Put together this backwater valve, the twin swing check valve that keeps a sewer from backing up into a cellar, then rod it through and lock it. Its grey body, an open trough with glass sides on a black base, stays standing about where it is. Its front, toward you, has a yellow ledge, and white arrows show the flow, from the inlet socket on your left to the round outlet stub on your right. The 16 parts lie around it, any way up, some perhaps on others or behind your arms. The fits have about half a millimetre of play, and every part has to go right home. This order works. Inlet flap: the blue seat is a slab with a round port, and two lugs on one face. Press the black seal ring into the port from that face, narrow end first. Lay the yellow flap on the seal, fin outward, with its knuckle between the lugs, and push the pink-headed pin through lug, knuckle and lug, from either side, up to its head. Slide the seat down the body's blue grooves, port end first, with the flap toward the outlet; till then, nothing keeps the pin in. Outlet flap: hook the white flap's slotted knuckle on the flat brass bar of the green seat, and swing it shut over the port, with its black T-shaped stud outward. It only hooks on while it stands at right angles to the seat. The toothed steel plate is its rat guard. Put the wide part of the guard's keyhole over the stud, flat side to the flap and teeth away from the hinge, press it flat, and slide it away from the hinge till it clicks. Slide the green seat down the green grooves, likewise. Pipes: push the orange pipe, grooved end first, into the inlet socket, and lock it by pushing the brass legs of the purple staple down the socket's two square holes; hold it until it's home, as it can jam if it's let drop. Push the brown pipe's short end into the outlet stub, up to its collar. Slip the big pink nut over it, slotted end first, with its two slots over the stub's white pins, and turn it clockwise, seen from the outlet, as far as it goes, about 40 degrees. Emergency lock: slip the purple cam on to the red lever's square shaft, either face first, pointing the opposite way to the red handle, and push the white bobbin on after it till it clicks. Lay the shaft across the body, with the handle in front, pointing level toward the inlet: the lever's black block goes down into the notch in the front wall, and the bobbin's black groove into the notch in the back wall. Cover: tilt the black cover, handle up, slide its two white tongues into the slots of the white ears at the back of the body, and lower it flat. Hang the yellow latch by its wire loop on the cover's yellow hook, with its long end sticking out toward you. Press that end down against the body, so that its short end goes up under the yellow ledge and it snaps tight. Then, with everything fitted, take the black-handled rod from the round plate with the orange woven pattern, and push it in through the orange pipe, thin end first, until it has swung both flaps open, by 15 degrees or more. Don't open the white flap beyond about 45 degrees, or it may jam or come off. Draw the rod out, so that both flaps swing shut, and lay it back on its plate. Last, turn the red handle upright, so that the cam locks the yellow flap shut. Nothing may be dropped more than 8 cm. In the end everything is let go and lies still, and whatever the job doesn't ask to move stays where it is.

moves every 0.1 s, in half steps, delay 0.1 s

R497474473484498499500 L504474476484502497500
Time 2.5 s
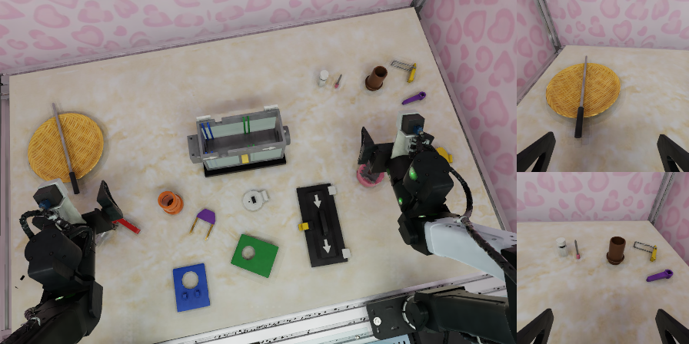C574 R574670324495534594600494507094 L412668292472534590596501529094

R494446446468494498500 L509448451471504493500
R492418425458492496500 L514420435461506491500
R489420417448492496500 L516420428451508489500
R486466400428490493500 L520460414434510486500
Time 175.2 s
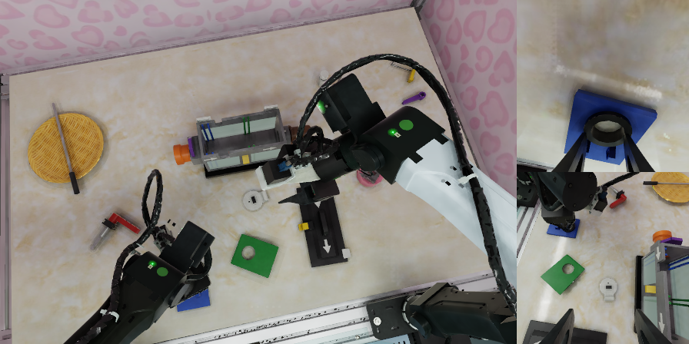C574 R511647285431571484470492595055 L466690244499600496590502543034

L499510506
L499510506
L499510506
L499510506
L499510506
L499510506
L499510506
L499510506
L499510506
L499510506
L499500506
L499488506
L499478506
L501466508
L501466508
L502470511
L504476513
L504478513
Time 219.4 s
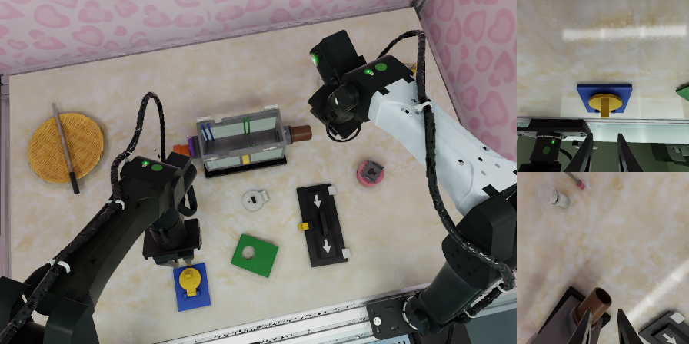C574 R541667328501596527571519432024 L466678253507588452599500515022

R533492585544496447500
R536490592546496448500
R536492592544498447500
R534490592547498446500
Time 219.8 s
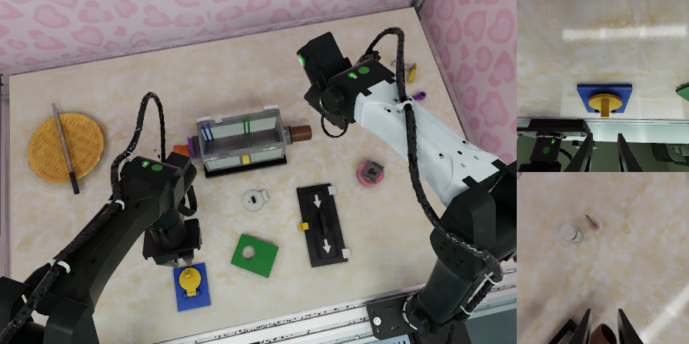C574 R544668338518589542577514438024 L466678253507588452599500515022

R529488585547498446500
R527488576549498446500
R525494564547498446500
R525500553545500445500
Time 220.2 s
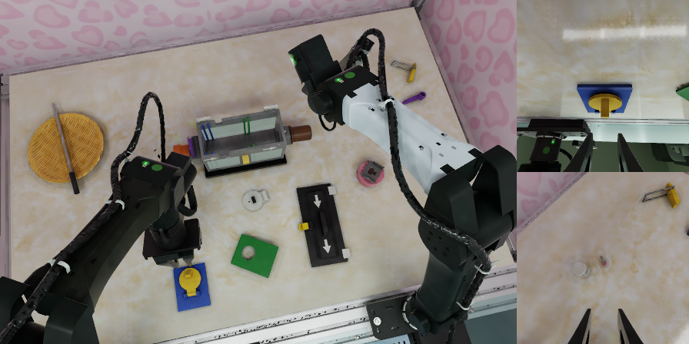C574 R548669349533575558582508443024 L466678253507588452599500515022

R520510546539502454500
R517512538533504465500
R515510529529506473500
R512502521524506480500
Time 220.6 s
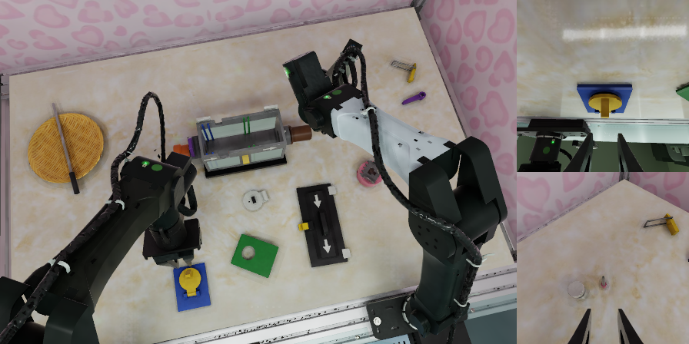C574 R550674354542561567584500446024 L466678253507588452599500515022

R512502514519506485500
R511504508517508487500
R509510506512508488500
R512518502510508488500
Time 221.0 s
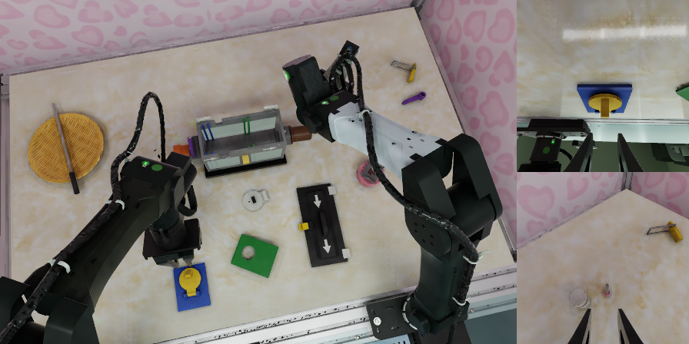C574 R550675356543556571585501447024 L466678253507588452599500515022

R510520500508508489500
R513520498510508490500
R511512498510508490500
R511506498510508490500
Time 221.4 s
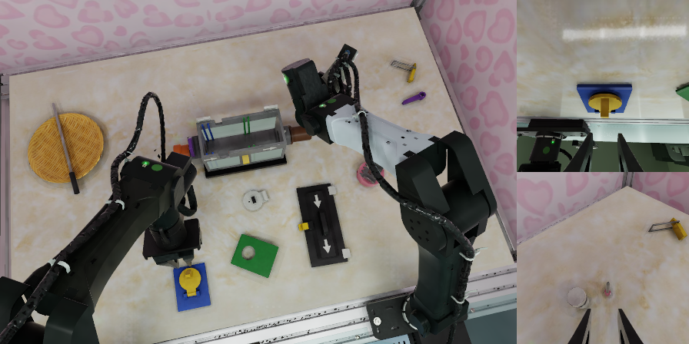C574 R550678357544556571585501447024 L466678253507588452599500515022

R510502500510508490500
R512500500510508490500
R513500498508508489500
R513502498508508489500
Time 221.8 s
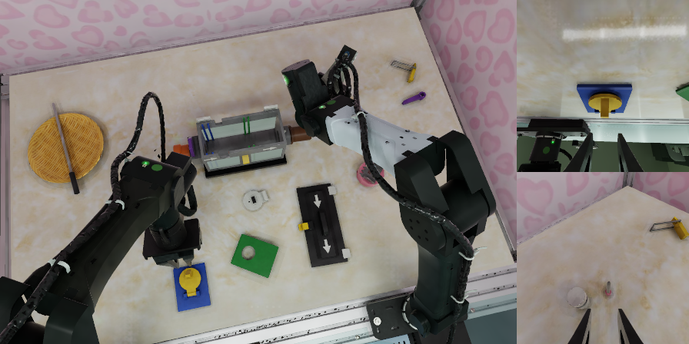C574 R550678357543555571585501447024 L466678253507588452599500515022

R511502496506508491500
R507500497505506493500
R502494498505504495500
R500494500
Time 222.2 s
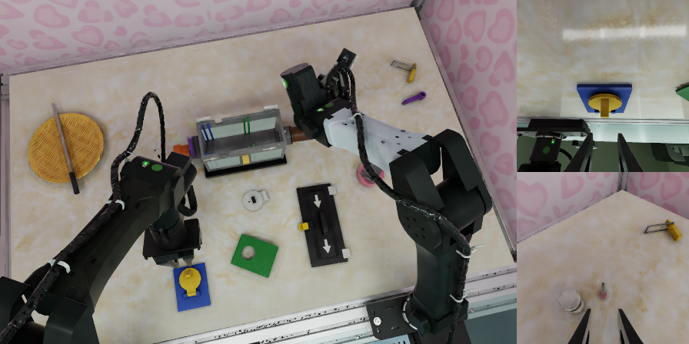C574 R552679357548552571583499445024 L466678253507588452599500515022

hold
hold
hold
hold
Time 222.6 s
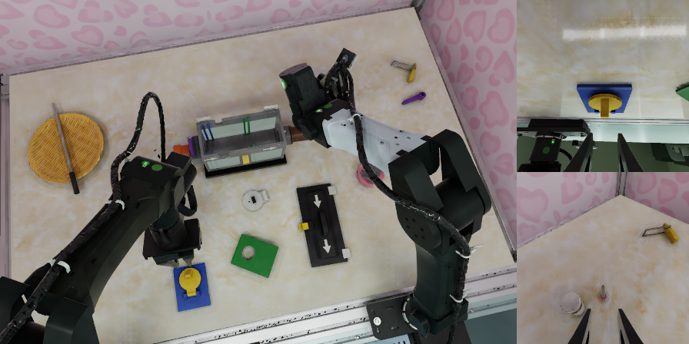C574 R552678357549550572583499444024 L466678253507588452599500515022

R507512507
R511520516
R516528523
R515528527
R515516527
R513508529501498504500
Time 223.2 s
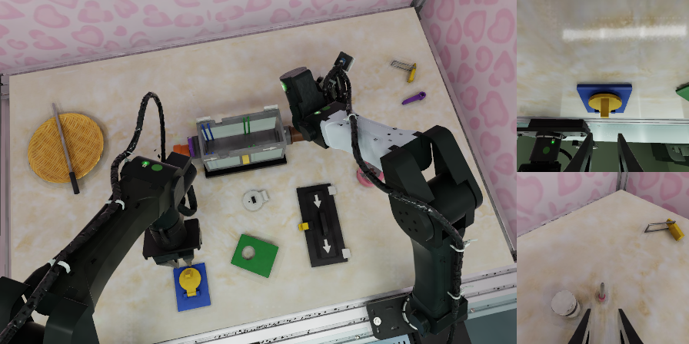C574 R553683358550550571583496444024 L466678253507588452599500515022

R506500532501496506500
R502500531503496507500
R502502531502496509500
R500502531502498509500
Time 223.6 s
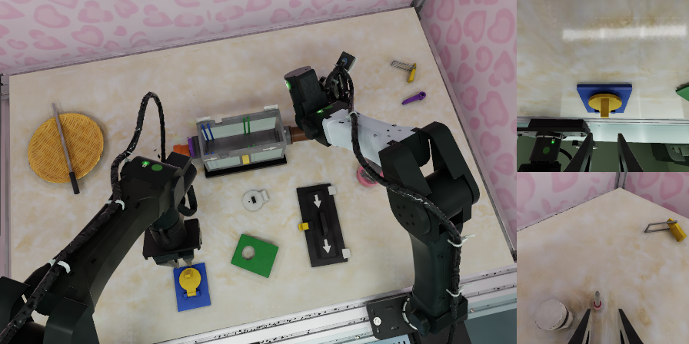C574 R555686359551550570583494444024 L466678253507588452599500515022

R500500533502496509500
R502500533504496509500
R501496527502496509500
R498494524502498509500
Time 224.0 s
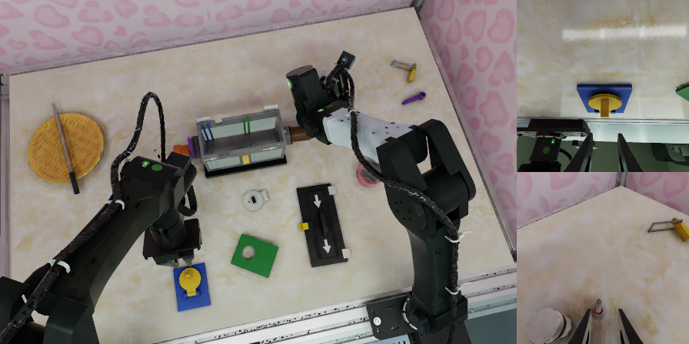C574 R556687361551550570583495444024 L466678253507588452599500515022

R496492522502498509500
R494490519502498509500
R497492516502498509500
R497492516503498507500
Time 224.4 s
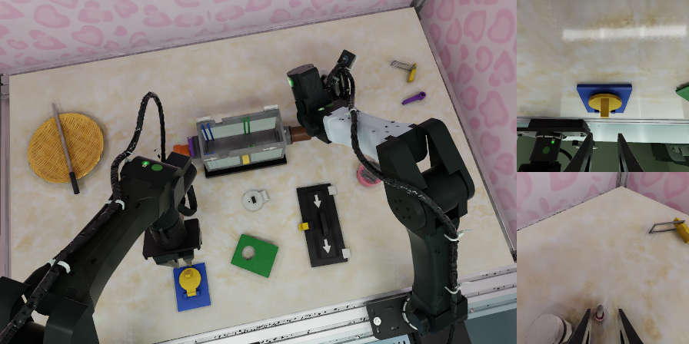C574 R556687362550550571583495444024 L466678253507588452599500515022

R497494514501498506500
R498496510
R499500504
hold
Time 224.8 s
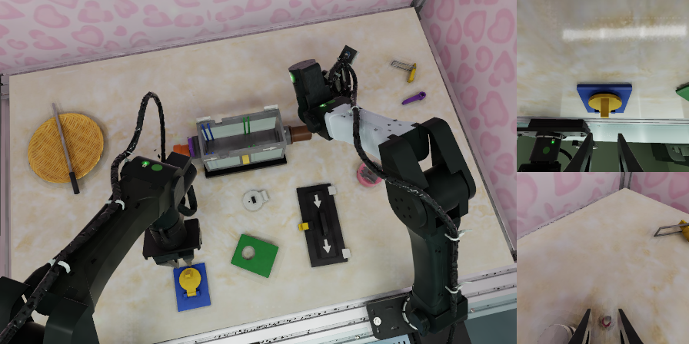C574 R556686364548550572583498445024 L466678253507588452599500515023

R500504498
R501504496
R503502496
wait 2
R500500498500500500477
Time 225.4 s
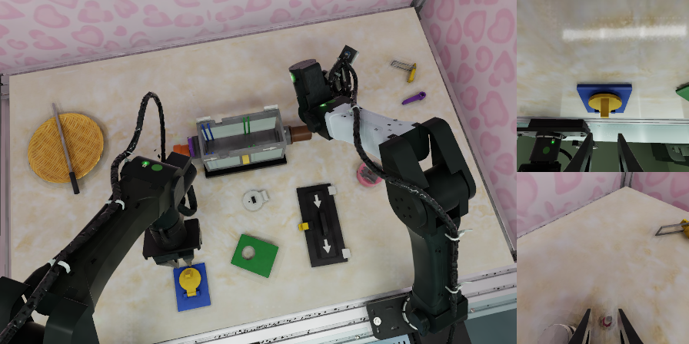C574 R556686364548551572584498445024 L466678253507588452599500515023

R500500498500500500477
R500500498500500500492
hold
hold
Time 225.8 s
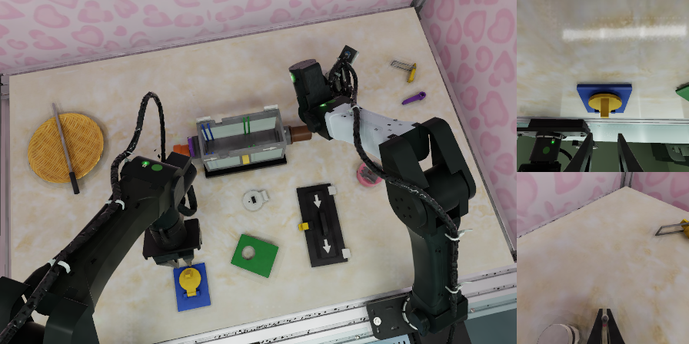C574 R556686364548551572584498445004 L466678253508588452599500515023

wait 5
R500482498 L492496511500484502500
R500462498 L484492519497468504500
R487442481501498504498 L479490527497460506500
R474424467502496511498 L477490526495456507500
R465410461505496515498 L483490517495462507500
R446408453510494522498 L484490511493462507500
